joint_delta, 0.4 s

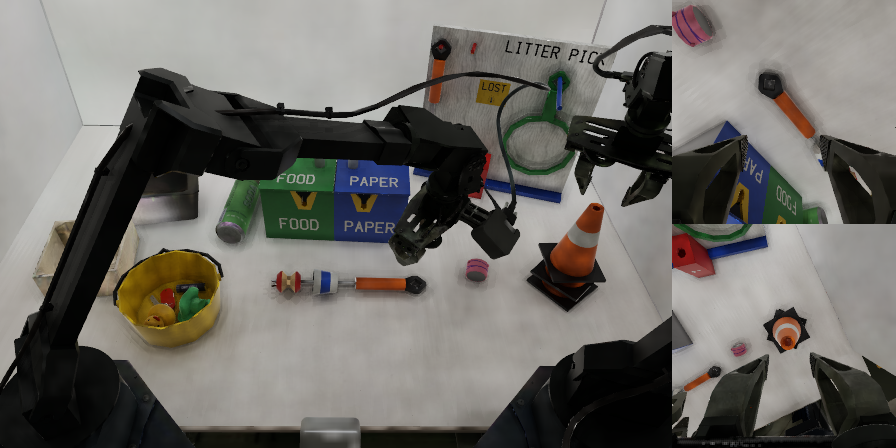R joints -17 -16 36 -3 55 14, 296 -380 219, 22 -11 -97, -48 -88 -1, 47. L joints -62 34 -13 14 71 58, 278 -119 128, 18 15 -97, -81 59 -6, 59. Camera -257 -6 697, 72 1 -70, 1 -100 0

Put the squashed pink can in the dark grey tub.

R500500500500500500501 L569537464314402546501
